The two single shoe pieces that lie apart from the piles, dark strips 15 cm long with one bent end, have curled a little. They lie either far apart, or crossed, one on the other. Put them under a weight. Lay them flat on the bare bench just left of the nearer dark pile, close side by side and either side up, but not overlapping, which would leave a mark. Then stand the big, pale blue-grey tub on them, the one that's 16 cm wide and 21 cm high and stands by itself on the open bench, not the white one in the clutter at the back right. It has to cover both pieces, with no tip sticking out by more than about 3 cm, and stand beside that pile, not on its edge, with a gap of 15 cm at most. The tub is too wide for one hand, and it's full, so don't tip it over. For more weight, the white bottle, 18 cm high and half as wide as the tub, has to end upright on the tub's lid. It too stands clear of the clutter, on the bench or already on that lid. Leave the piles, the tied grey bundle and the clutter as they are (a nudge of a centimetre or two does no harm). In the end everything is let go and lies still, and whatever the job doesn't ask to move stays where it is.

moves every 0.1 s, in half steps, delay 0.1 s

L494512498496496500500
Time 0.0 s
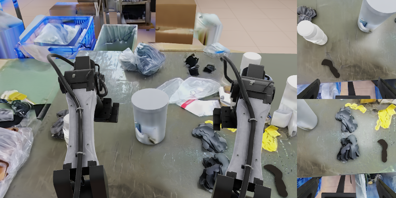C537 R565641398507588548600497491092 L461639409504586550600499494092

L488526497494494498500
L477550494488486497500
L465564493484480497500
L463556491486480497500
L461556491486478499492
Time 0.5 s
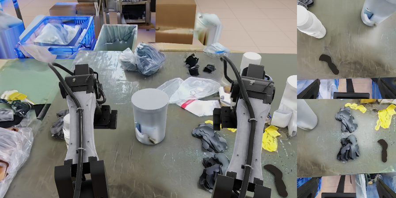C537 R565641398507588548600497491092 L458650407503591541600496501092

L459562493486476499492
L457572491484474497500
L467552493488480499500
L467552493486480499495
L463558495486478499500
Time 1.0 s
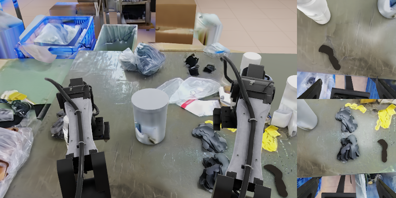C537 R565641398507588548600497491092 L452662405500595531599496513083

L455574491482474497500
L465556493486480499500
L467554491486480499500
L463558491488478499500
L459576487482476497500
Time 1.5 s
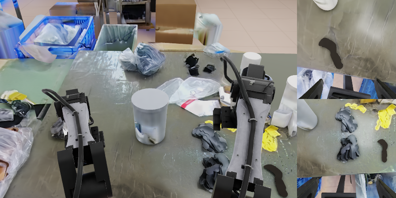C537 R565641398507588548600497491092 L446675403499598520597496526081

L467558491486480499500
L469556490486480499492
L463560491486478499492
L459572487482476499500
L469556488486480499500
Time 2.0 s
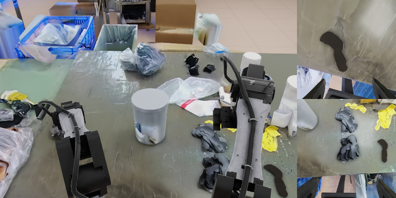C537 R565641398507588548600497491092 L440689401500600508592497538073

L475546492490484501500
L476540496492486501500
L475544494490486501500
L477540492490486501500
L482528495494490502500
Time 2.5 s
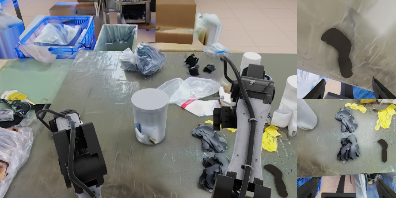C537 R565641398507588548600497491092 L437698400500600501590499545073

L484522497498492502500
L488520497498494502500
L490522497498494500500
L490522497498494500500
L490518497498494500500
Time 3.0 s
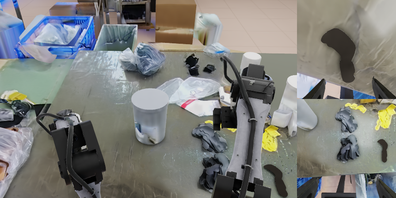C537 R565641398507588548600497491092 L436702399500600500589500546073

L490516497498494502500
L490516499
L492514499
L492510499
L492506499
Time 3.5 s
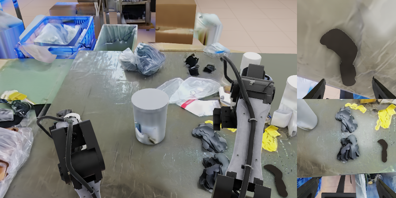C537 R565641398507588548600497491092 L436704399500600499588501547073

L492504499
L492504499
L492504501
L492504499
L494504498
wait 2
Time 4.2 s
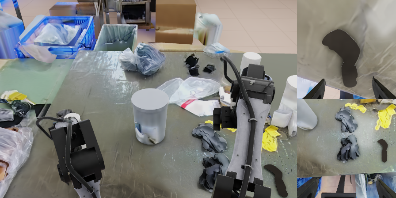C537 R565641398507588548600497491092 L435704399499600499588501548073

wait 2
L502510502
L504520504
L506532502
L508536501498498498500
L508534501
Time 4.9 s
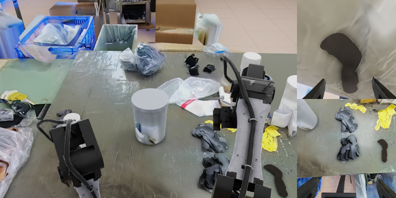C537 R565641398507588548600497491092 L435708400499600499587501549073

L508522503
L510518503
L508516505
L508518503
L508518501
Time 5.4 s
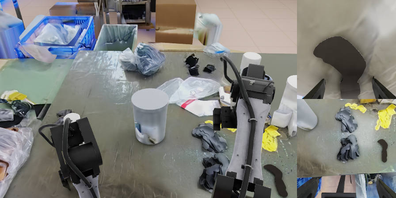C537 R565641398507588548600497491092 L435714400499600499586502551073

L508516501
L512520499
L512524499
L514524497
L514524495
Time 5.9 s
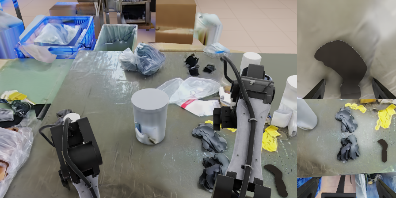C537 R565641398507588548600497491092 L434714400497600500586502551073

L514524495498502496500
L516524495498504496500
L516524495496504494500
L515524493496504494500
L515524493496504494500
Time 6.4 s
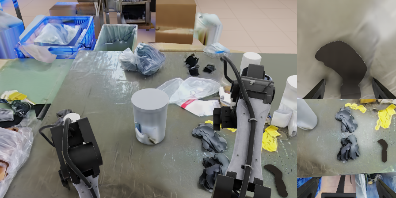C537 R565641398507588548600497491092 L434714401497600501586502551073

L515524493496504494500
L515514493496504494495
L515502493496504494495
L516502495496504494492
L516504495496504494492
L514504497496504496492
L514504497496504496492
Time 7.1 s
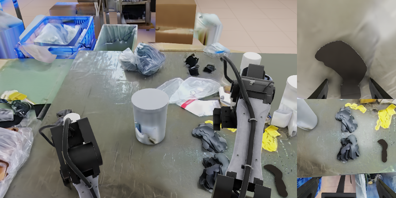C537 R565641398507588548600497491092 L434714401497600501586502551062

L514504497498504496492
L512504497498504496492
L510502497498504496492
L510504497498504496492
L510504497498502496492
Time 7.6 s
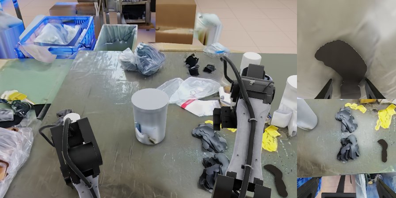C537 R565641398507588548600497491092 L434714400497600500586502551047

L508502499498502496492
L508502499498502496492
L506502500500502498492
L504502502500502498492
L506502500500502498495
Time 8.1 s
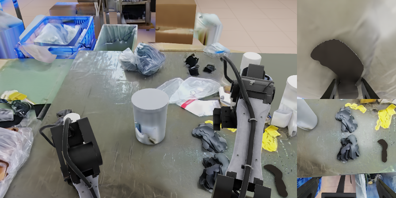C537 R565641398507588548600497491092 L435714400498600499586502551038

L506502502500502498495
L508492501500502498506
L512482501
L516464505
L515444515
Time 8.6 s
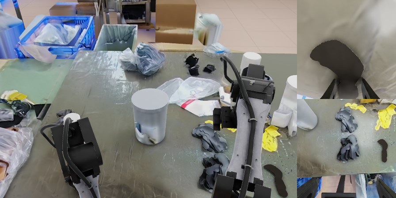C537 R565641398507588548600497491092 L437714397500600494587503550038

L508436527510498503500
L499430540519498507500
L491440541521496508500
L491454535519498507500
L489462533517498507500
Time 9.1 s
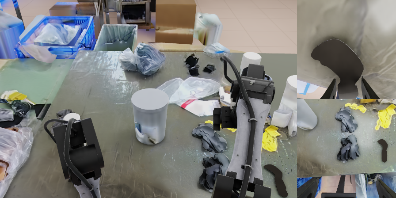C537 R565641398507588548600497491092 L440709397501600492587503549038

L490464531516498505500
L490464531516498505500
L490464531516498505500
L490470525514498505500
L495482514508500503500
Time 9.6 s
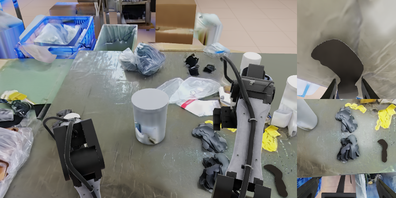C537 R565641398507588548600497491092 L439705400499600498587502550038

L498494506
hold
hold
L510500503
L522500504498500498500
L549500506494500498500
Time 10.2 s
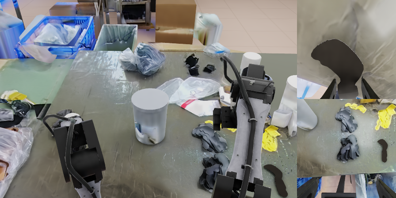C537 R565641398507588548600497491092 L440704401499600499587502549038

L571502506492498497500
L559502505494496496500
L559504505494494496500
L565504507494494498500
L573506508492496499500
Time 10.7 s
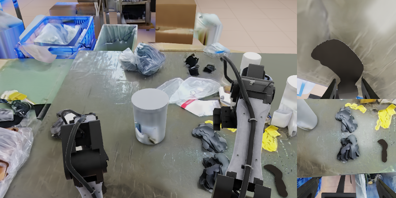C537 R565641398507588548600497491092 L452704403500600496588502547038

L579508508490494497500
L579512508490492497500
L577516508490492499500
L577516506490492499500
L579516506490490501500
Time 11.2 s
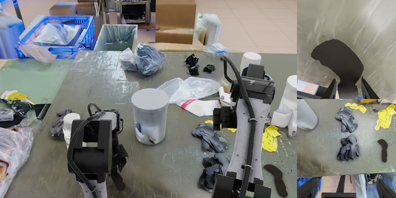C537 R565641398507588548600497491092 L471703406501600494589502546038

L573516504490490501500
L575516504492490503500
L577516504492490505500
L575516504492490505500
L573518504494490504500
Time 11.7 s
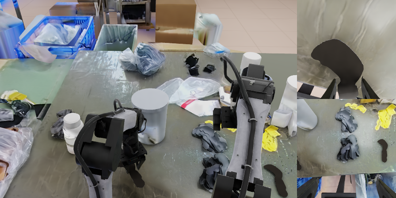C537 R565641398507588548600497491092 L489703409501600493589502546038

L573520506496490506500
L571520506496490506500
L573520510498488506500
L571520512500488506500
L565522513502488506500
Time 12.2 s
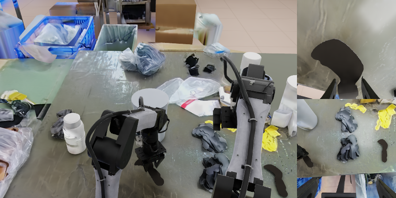C537 R565641398507588548600497491092 L504703411501600495588502548038

L555530514502488506500
L543536515501490508500
L533538515501492508500
L519534513501494510500
L507538509501494508500
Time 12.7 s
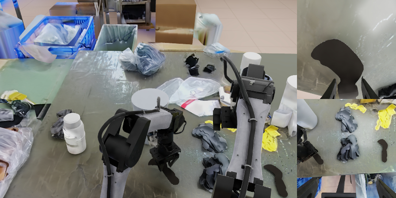C537 R565641398507588548600497491092 L517705413501600497586500551038

L501540508501496508500
L496544504499496508500
L494546500497498510500
L492546497497498510500
L488548495497500510500
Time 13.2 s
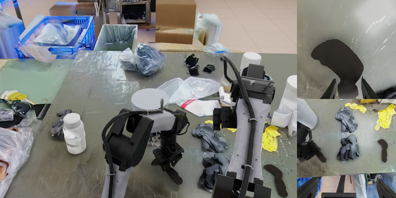C537 R565641398507588548600497491092 L520708415502600500585498553038

L485548493495500510500
L481550487493500513500
L479548484491500513500
L479544484493500513500
L479542484493500513500
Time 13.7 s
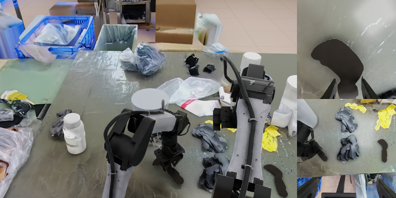C537 R565641398507588548600497491092 L521709416503600501584497553038

L477542484493500513500
L477542484491500513500
L481534485493500511500
L489520493496500506500
L494506498
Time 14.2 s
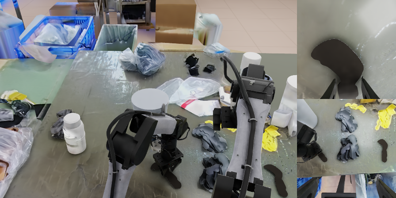C537 R565641398507588548600497491092 L518714414498600498584503553038

hold
hold
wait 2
R510508501498500500500 L500500500500500500490
R518518503496500500500
R537538507490500503500 L500498500500500500514
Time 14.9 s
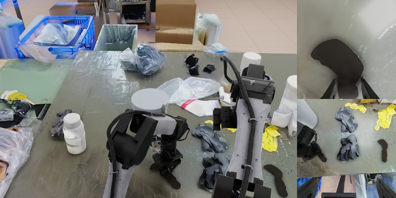C537 R566641398508588547599496490092 L518714414497600498584503553038

R553554510486500503500
R547552510488498503500 L500498500500500500496
R547552508488496503494 L500498500500500500495
R549552508488496503494 L500496500
R559560509486498503500 L500496500
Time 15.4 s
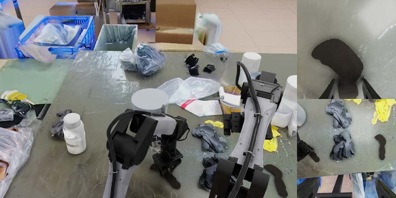C537 R577651399508592539599497487087 L518714414497600498584503553044

R539546507490496503500 L502496500
R539544507490496503500 L502486500
R545546509490496503500 L502476502
R559558509486498505500 L502466504
R541546507488496505500 L507466509
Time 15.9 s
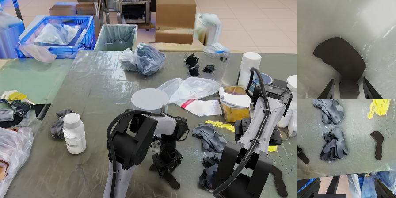C537 R586660401507595532599498486086 L517714413496600496584506553044

R541544507490496503494 L503448518509498493500
R549542508492498501494 L497432518511496489500
R563554509488500501500 L493414519513494487500
R547540506490498501500 L498422522515496487500
R551534508492498499500 L484424529517492483505
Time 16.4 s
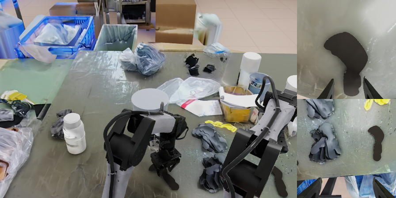C537 R596673402501598521599502484081 L515708412496600496584505555044

R561530511494498496500 L470430528519490480505
R573542514490500497500 L456424526518486478500
R555532510492498497500 L467442513515492483500
R555532510492498495494 L467452513513494481500
R565530511492500495494 L459456515515492481500
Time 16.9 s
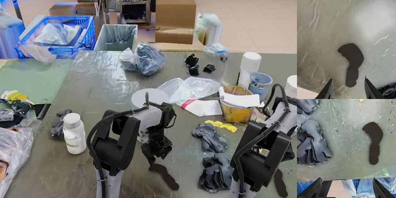C537 R604682403499599514599503484078 L508699416504600505579494561049

R577544514490500495500 L443450521516490477500
R557536506490500497500 L461454517515494481500
R555536506490500497500 L467454517515496481507
R563532509492500495500 L469460516515498481507
R569540509490500497500 L461458519515496481500
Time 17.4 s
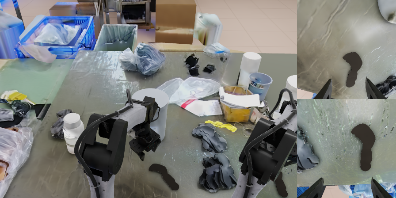C537 R615690406499600508598502482075 L498693420512598513572482567055

R550536500490500499500 L473460514513498483500
R540530499490498499495 L485466509511500485500
R534522499494498496495 L492470507511502487500
R536522501494498496500 L491472507509502489500
R532524497494500496500 L492472505509502489500
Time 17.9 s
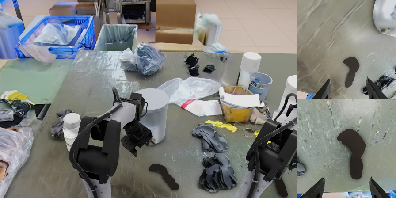C537 R621697407498600503598502481071 L493691423517597517569476568055

R528518498496500496500 L494474504509502491500
R522514496 L498474502509502491500
R520514498 L500476502508502493500
R520516500 L502478500508502493500
R516520499 L502480502508502493500
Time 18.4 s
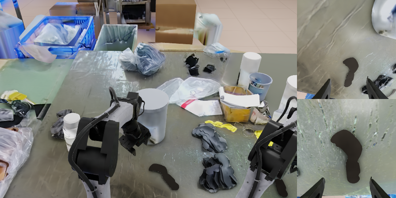C537 R624701407499600502598502481071 L492690423518597518568474568055

R512522495 L502480502508502493500
R509524493 L500482500506502496500
R505522490494498502500 L500490500
R505520488492498503500
R505518488494498502500
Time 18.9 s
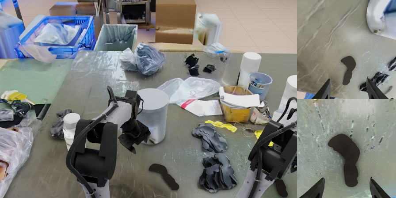C537 R625702408500600503598501481071 L492687423521595521568470567055

R507512491
R507508491
R505508492
R506508494
R504504496
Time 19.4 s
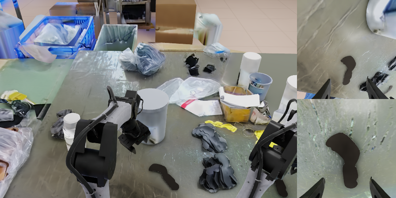C537 R625704407499600501598501481071 L492687423521595521568470567055

hold
hold
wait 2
R502510498
R504520496
R502536494
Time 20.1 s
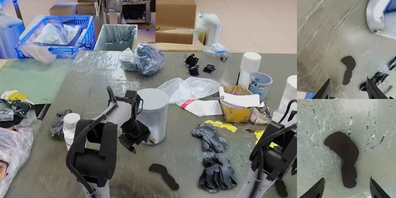C537 R626704407500600501598501482071 L492687423521595521568470567055

R499546490
R495548488
R495534490
R495526492
R496524496
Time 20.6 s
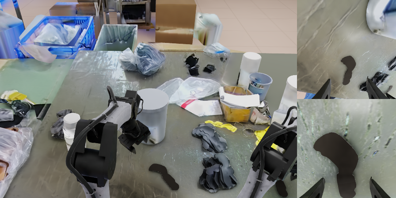C537 R627711406499600501598501481071 L492687423521595521568470567055

R496526496
R496526494
R496526494
R496524494
R494522494
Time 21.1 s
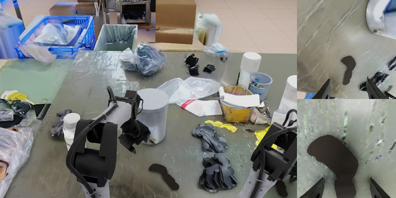C537 R627714406500600501598500481071 L492687423521595521568470567055

R494518494
R492518495
R491518493
R489518493
R489518493
R489518493
R489518493
R489518493
R489510493498500504495
R489502493498498504495
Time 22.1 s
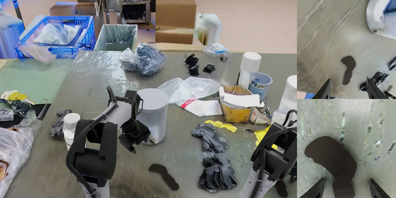C537 R628714406501600501598499482068 L492687423521595521568470567055

R489502493498500504492
R490502495498500502492
R492502497498500502492
R492502497498500502492
R490502497500500504492
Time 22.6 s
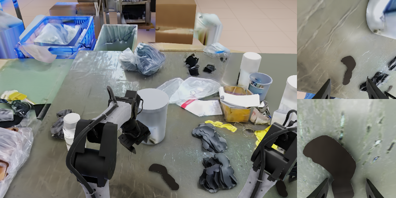C537 R628714406501600501598499482056 L492687423521595521568470567055

R490502499500500504492
R490502497500500502492
R492502497500500502492
R490502499500500504492
R490502499500500504492
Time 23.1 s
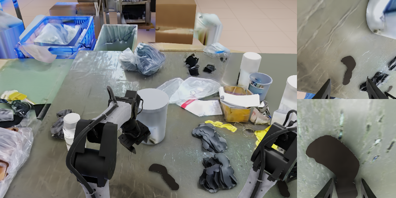C537 R628714405502600500598498482039 L492687423521595521568470567055

R490502501500500504492
R490502501500500504492
R490502501500500504495
R490502501500500504495
R488492501500500504506
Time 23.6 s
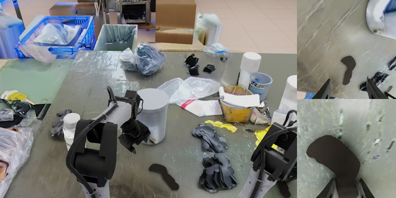C537 R628714405502600500598498482038 L492687423521595521568470567055

R484482501
R480462506
R479444512
R487436517508502495500
R494426527511500491500
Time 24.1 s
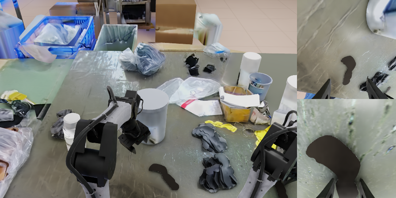C537 R623714401494600494598505481038 L492687423521595521568470567055

R502430530515500487500
R510436531515500485500
R512444529515500487500
R512450527513500487500
R512452527513500487500
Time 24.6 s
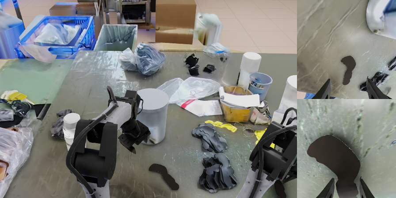C537 R622711402494600494598504482038 L492687423521595521568470567055

R512452527513500487500
R512456525511500489500
R509468517508500493500
R505488508
hold
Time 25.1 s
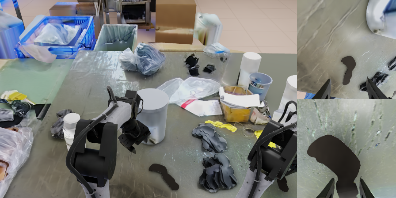C537 R624704405500600500598500482038 L492687423521595521568470567055

R498506498
R498506498
R498504498
R498504498
R498504498
R498504500
R500504500
R500504500
R500504500
R500504500
R500504500
R500504500
R500504500
R500504500
R500504500
R486502503
R472500504498498502500
R444494506494494502500
R422490506492494505500
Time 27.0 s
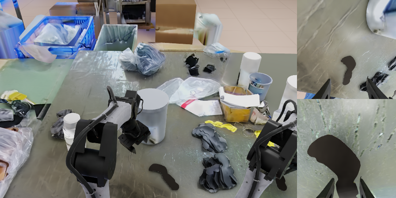C537 R621705407499600499599501484038 L492687423521595521568470567055

R422482504494494502500
R422472502496494500500
R422470500496494500500
R416472499494494500500
R438480497496496498500
